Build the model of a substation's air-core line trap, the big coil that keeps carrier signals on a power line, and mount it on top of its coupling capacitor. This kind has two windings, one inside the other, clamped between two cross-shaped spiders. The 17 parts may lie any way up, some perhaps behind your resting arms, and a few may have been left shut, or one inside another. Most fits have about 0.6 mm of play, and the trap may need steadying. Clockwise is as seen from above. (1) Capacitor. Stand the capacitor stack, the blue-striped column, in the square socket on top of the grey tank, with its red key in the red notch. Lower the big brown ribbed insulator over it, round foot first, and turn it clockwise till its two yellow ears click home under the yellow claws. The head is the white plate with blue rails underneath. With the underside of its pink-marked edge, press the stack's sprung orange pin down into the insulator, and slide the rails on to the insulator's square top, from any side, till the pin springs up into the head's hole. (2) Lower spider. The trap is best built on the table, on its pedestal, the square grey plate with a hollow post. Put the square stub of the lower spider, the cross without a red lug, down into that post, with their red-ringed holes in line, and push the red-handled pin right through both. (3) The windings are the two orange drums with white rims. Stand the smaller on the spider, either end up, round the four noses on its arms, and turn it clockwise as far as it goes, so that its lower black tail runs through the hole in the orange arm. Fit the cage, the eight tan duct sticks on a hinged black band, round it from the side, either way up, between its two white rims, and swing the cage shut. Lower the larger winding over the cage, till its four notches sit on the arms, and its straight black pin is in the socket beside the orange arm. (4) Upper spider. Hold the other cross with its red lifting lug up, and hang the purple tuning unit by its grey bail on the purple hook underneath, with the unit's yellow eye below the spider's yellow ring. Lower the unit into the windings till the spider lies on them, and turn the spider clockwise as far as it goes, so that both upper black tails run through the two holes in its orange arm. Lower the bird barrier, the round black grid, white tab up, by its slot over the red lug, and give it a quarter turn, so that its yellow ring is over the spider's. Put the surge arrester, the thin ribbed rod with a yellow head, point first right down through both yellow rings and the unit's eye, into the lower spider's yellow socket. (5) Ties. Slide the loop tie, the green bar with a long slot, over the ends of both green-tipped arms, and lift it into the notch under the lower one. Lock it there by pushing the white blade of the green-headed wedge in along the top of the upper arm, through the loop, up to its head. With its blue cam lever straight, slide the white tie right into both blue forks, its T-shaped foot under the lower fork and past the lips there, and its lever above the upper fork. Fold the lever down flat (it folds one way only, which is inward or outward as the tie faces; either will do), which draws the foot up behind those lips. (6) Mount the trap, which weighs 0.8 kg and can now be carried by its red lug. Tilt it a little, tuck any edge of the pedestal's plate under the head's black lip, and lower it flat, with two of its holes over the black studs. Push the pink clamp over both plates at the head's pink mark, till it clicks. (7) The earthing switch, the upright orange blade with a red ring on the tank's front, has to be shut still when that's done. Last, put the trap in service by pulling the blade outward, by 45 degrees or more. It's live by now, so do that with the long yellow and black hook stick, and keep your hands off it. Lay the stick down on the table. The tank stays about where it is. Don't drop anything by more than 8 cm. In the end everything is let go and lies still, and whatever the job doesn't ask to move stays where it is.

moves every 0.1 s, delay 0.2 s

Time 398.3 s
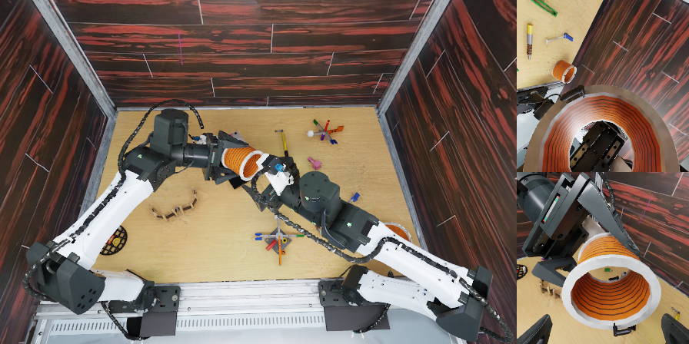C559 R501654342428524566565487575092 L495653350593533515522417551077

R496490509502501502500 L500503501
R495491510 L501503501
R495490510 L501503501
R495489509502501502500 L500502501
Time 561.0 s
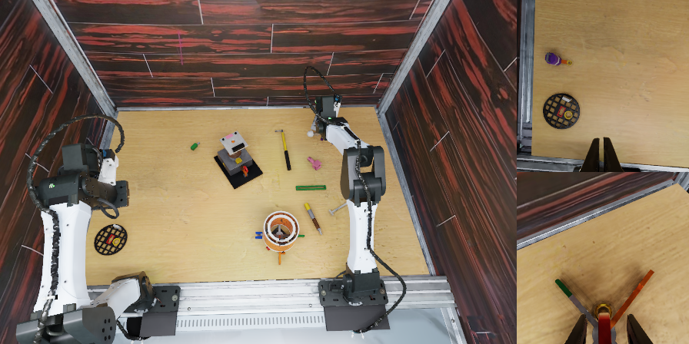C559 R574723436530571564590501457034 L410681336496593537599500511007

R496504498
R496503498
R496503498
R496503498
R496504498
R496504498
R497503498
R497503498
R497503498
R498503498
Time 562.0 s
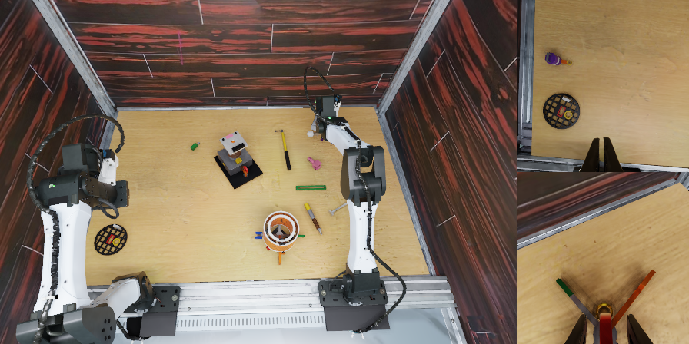C559 R573723436529571564591501458034 L410681336496593537599500511007

R498503498
R498503498
R498503498
R499503498
R499503498
R499503498
R499503498
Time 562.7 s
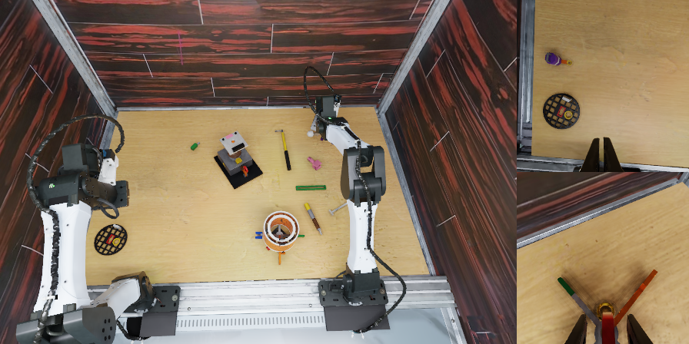C559 R573723436528572564591501459034 L410681336496593537599500511007

R499502498
R500502498
R500502498
R500502498
R500502498
R500502498
R500502498
R500502498
R500502498
R500502498
R500502498
hold
R500501499500500500466
R500501499500501500466
R500501499500500500487
R499501499500500500493
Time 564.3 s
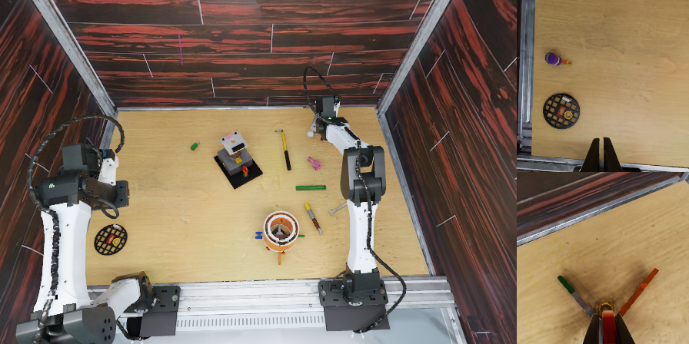C559 R573723436527572564591501460011 L410681336496593537599500511007

R499501499500500500493
R499501499500500500493
hold
hold
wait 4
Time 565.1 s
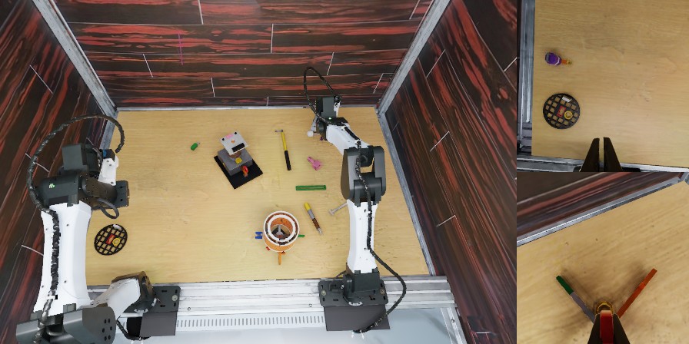C559 R573723436527572564591501460008 L410681336496593537599500511007

hold
R500496499
R500492500500500499493
R500484500
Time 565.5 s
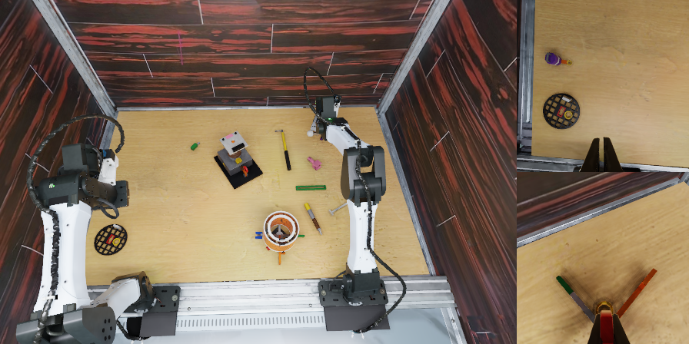C559 R573723436527572564591501460008 L410681336496593537599500511007

R500477500
R500464501
R499451503
R491431508504498500493
R482415513507496500493
R485428511507496500493
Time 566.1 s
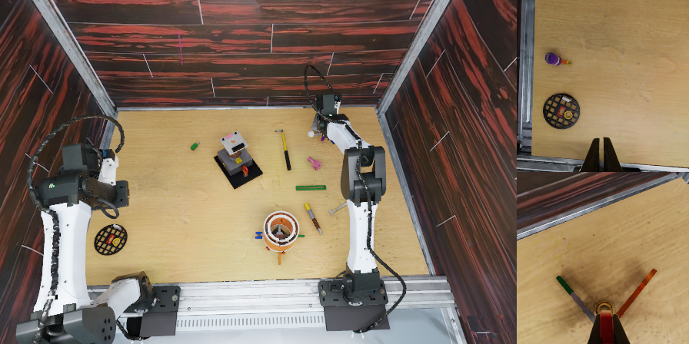C559 R573720435528575560591498460008 L410681336496593537599500511007

R474431505507494500493
R464438497504491500493
R452433494505488500493
R462438498508490501493
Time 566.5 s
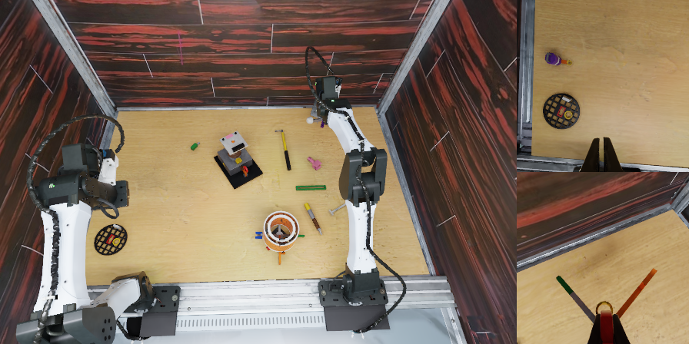C559 R568705437526573563593500463008 L410681336496593537599500511007

R459442495508489501493
R462447492507490501493
R460441492509489501493
R460437494511489501493
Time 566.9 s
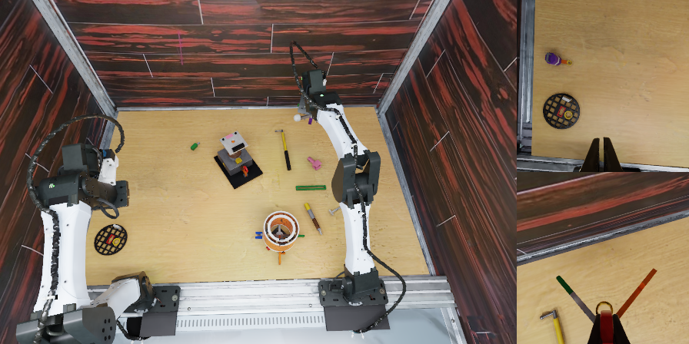C559 R554697435518574565597499474008 L410681336496593537599500511007

R469443495511491502493
R467442494512491502493
R466443493512491503493
R461442491512490503493
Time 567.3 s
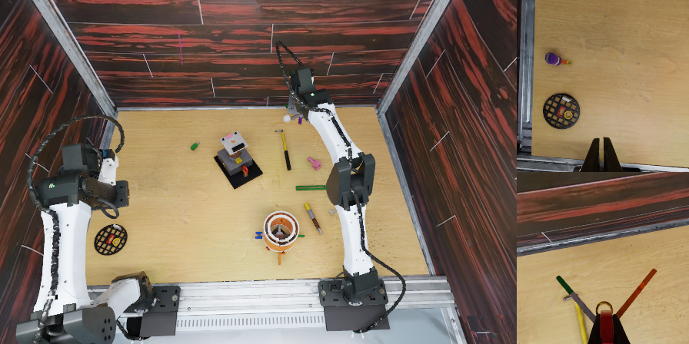C559 R542692432511574566599499484008 L410681336496593537599500511007

R472446493511492503493
R467446491511491503493
R465445490512490504493
R459443488512489504493
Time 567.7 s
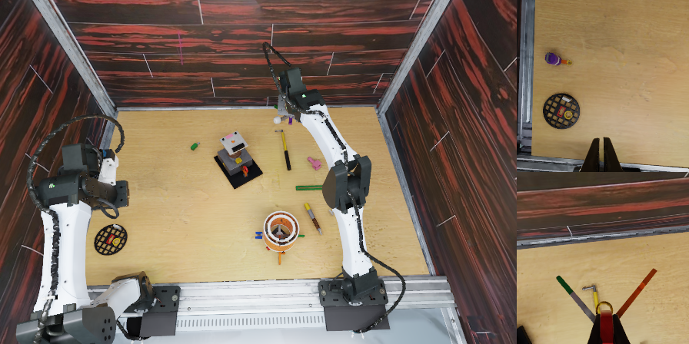C559 R532689429506574567600499493008 L410681336496593537599500511007

R468444491512491504493
R466447489512490504493
R466450487511490504493
R461449484511489505493
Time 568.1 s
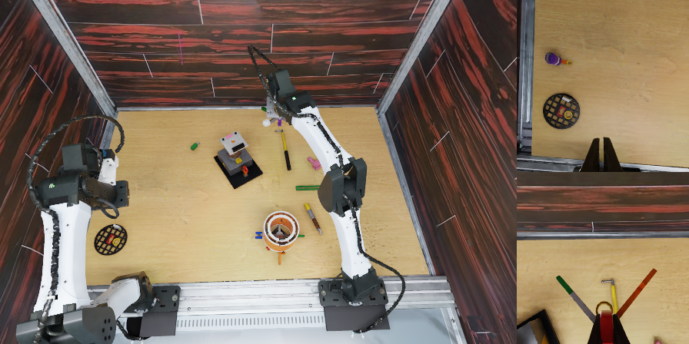C559 R521687425499573568600499503008 L410681336496593537599500511007

R472452489511492505493
R468456486510490505493
R466459484510490504493
R460459482510488505493
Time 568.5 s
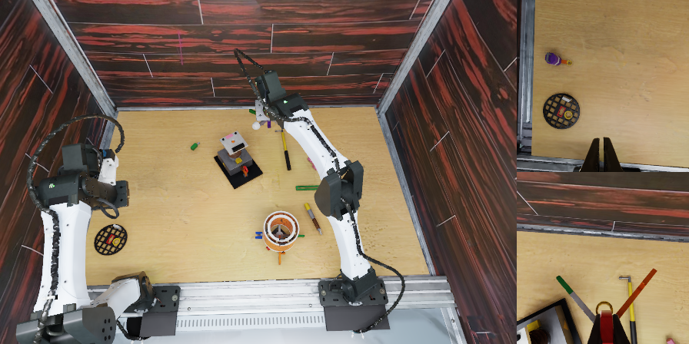C559 R511683420492572568599500512008 L410681336496593537599500511007

R468457488511491505493
R466456487511490506493
R466456485511490506493
R461457481511489507493
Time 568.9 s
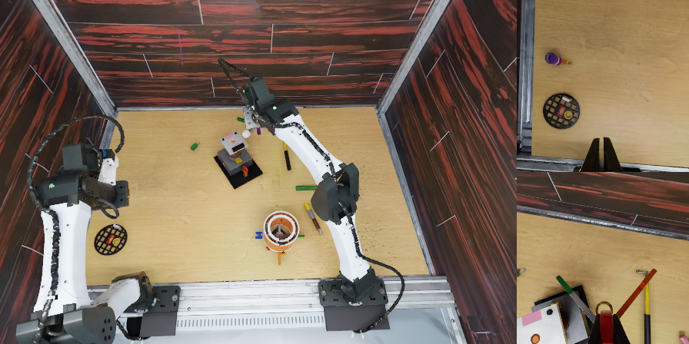C559 R501685413486574566597499523008 L410681336496593537599500511007

R471457488511491507493
R467458485511490507493
R466459484511490507493
R462461479510489507493
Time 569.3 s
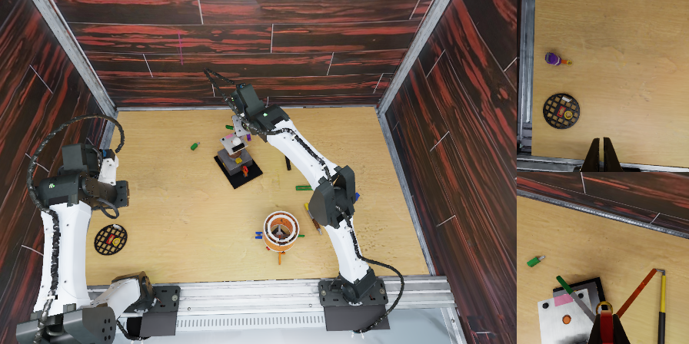C559 R492685407480574564595499532008 L410681336496593537599500511007

R470460485510491508493
R468461483510490508493
R468463482510490508493
R464464478509488508493
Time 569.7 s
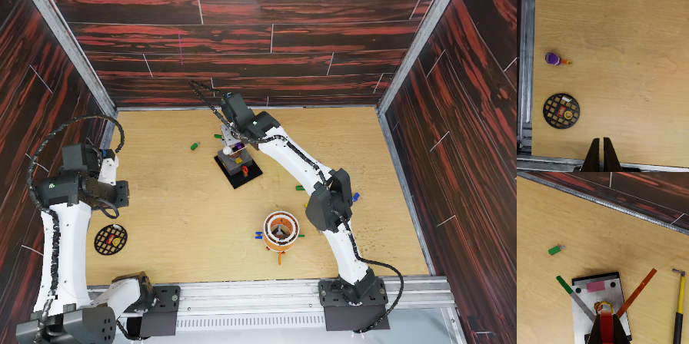C559 R483687399474575561591498541008 L410681336496593537599500511007

R472463485509491508493
R469468481508490508493
R468470479508490508493
R465474474507489507493
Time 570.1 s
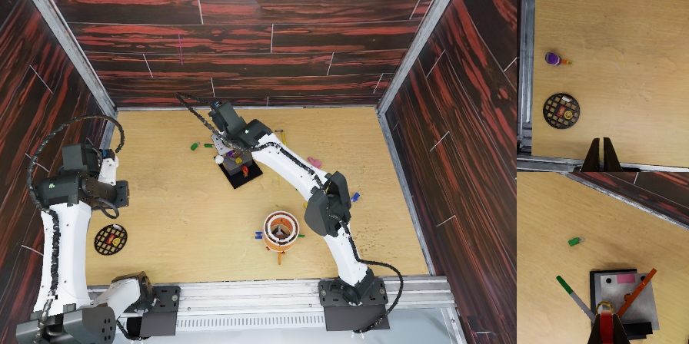C559 R476688392469575558587498550008 L410681336496593537599500511007

R470471481507491508493
R470477478506490507493
R472484477505490507493
R467490471503488506493
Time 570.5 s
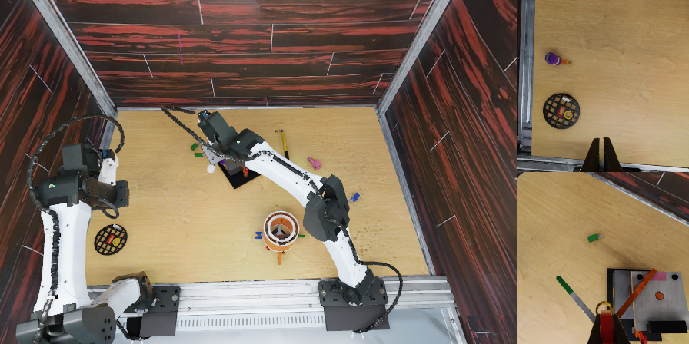C559 R468689385464574557582497557008 L410681336496593537599500511007

R467489472502488507493
R462497466500486507493
R456505459498483508493
R450514451496481508493
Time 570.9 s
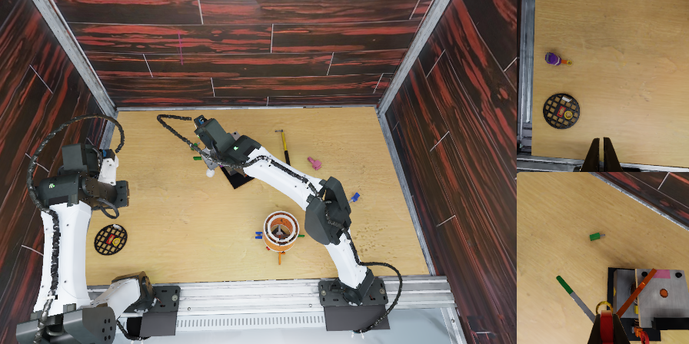C559 R468690383465573559581491558008 L410681336496593537599500511007

R460513460495484506493
R472507477500490507493
R476504490503493508493
R479513491504494507493
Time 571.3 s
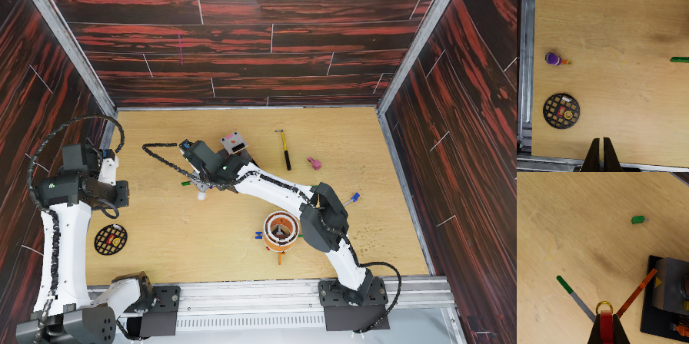C559 R457700366456577546570496572008 L410681336496593537599500511007

R479502494505495508493
R478504495505495509493
R478505496506496509493
R481509498505496508493
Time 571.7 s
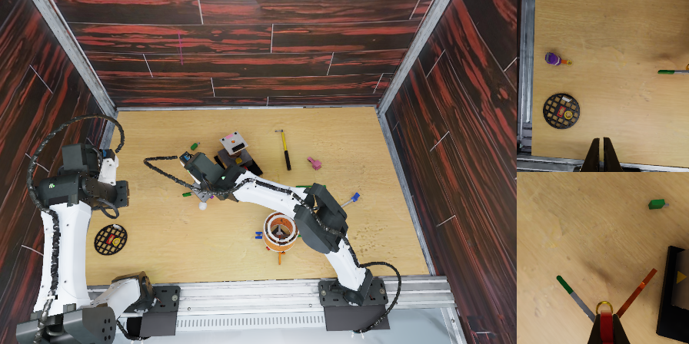C559 R457709362456579543567497574008 L410681336496593537599500511007

R483509500505497508493
R483505504505498509493
R483502506505498509493
R483496507505498508493
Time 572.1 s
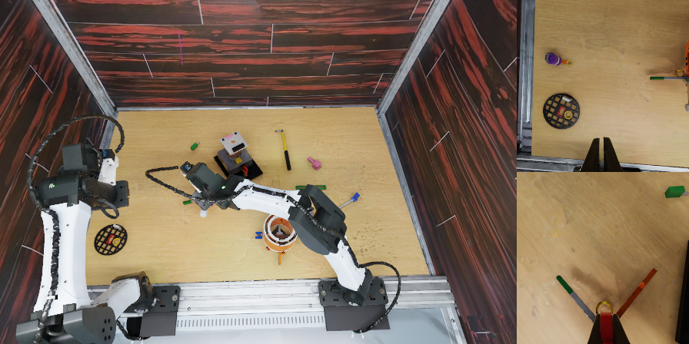C559 R456718359454579542565497576008 L410681336496593537599500511007

R482493507505498508493
R483492507505499508493
R484494506505499507493
R486496505504499506493
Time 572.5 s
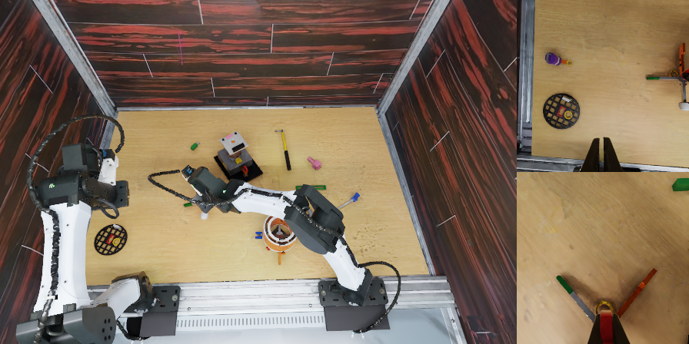C559 R456722359453578542565498576008 L410681336496593537599500511007

R487496505504499506493
R488499504503499505493
R489501504503499504493
R489501503503499504493
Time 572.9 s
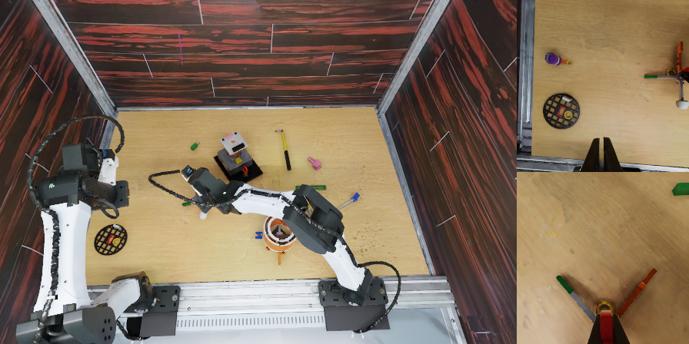C559 R455722360451576543565498576008 L410681336496593537599500511007

R490500502502499503493
R491500502502499502493
R492500502
R492500502
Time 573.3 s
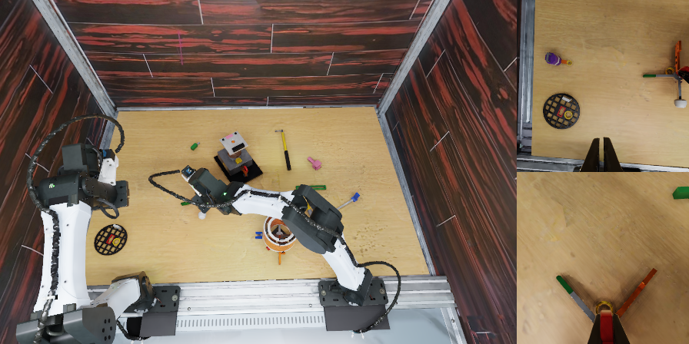C559 R454722360450575544565499576008 L410681336496593537599500511007

R492500502
R492500502
R492500501
R493500501
R495499501
R496499501
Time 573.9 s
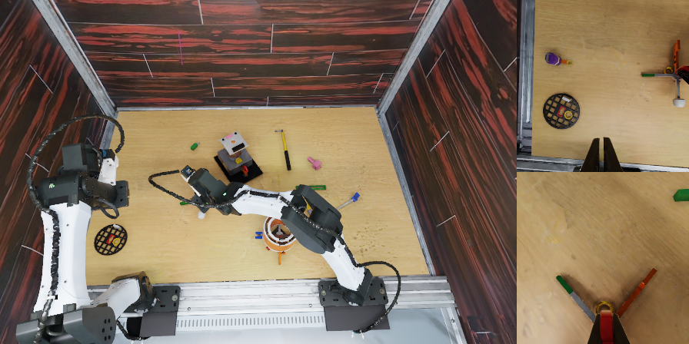C559 R453723360449574544564499576008 L410681336496593537599500511007

R497499501
R497499501
R496499500
R496499500
R497499500
R497499501
R497499501
R497499500
R497499501
R497499500
R497499501
R497499501
R497499500
R497499500
R495493503502500502493
R493488505503500504493
R493488505503500504516
R493488505503500504516
R493488505503500504513
R493489505502500503500
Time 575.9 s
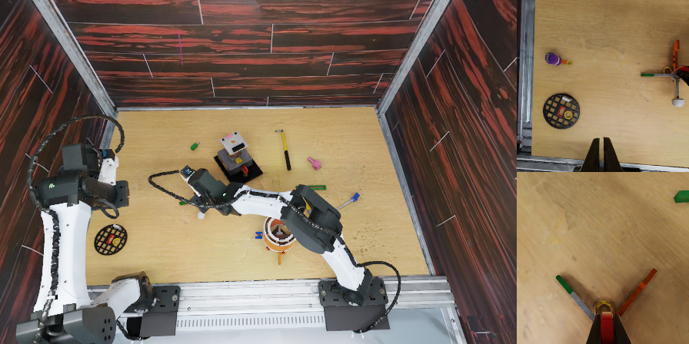C559 R453723361448573545564499576016 L410681336496593537599500511006

R494490504502500503500
R495491503
R500489500
R504486497
